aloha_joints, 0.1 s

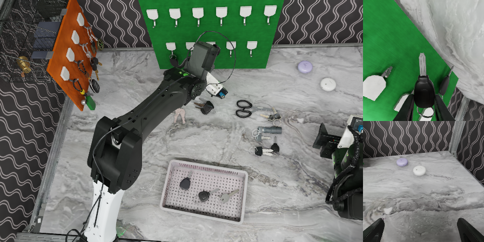R joints -2 90 14 57 6 5, 364 -343 88, 93 -16 -33, -18 -98 -4, 90. L joints -31 129 109 -25 -26 109, 556 74 142, 77 9 -64, -53 65 -55, 25. Camera -3 -1 868, 44 13 -89, 7 -99 -11
[-0.536, 2.256, 1.907, -0.436, -0.448, 1.911, 0.28, -0.040, 1.567, 0.243, 0.992, 0.110, 0.083, 1.00]

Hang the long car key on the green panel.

[-0.531, 2.228, 1.907, -0.385, -0.447, 1.913, 0.23, -0.040, 1.567, 0.243, 0.992, 0.110, 0.083, 1.00]
